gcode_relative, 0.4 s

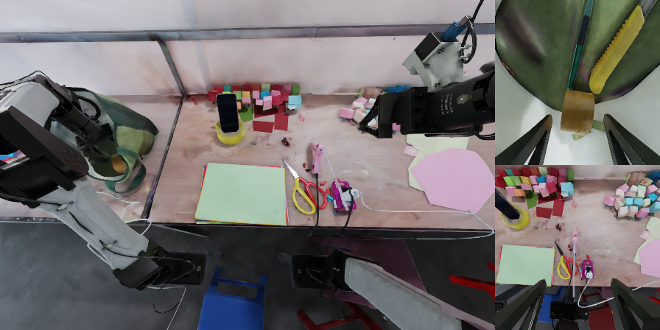R 273 -270 320, 48 1 -88, 3 -100 0, 92. L 361 504 76, -2 1 -100, 62 -78 -2, 71. Camera 56 -1 556, 47 2 -88, 2 -100 -1

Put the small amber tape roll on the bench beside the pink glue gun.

T2 G91 G1 X-4.3 Y-2.9 Z-9.5 A-1.0 B1.6 C-1.0 S70.2
